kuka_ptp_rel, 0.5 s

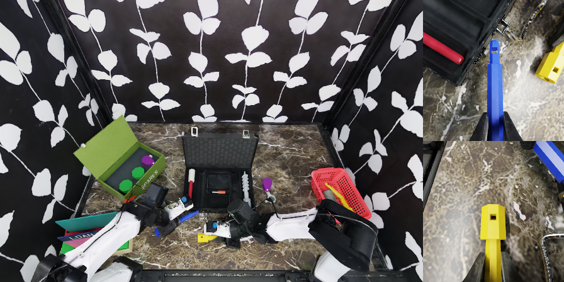R joints 56 97 34 12 -25 -29, 147 29 20, -2 71 -70, 100 3 1, 16. L joints -23 63 31 -35 17 32, 189 172 58, 20 -41 -89, -86 -52 4, 16. Camera -114 51 893, 64 -1 -77, 0 -100 1

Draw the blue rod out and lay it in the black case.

R: GRIP(0.0)
L: PTP_REL {A1 -8.23, A2 13.24, A3 7.55, A4 8.48, A5 -15.32, A6 -25.14}
L: GRIP(0.0)
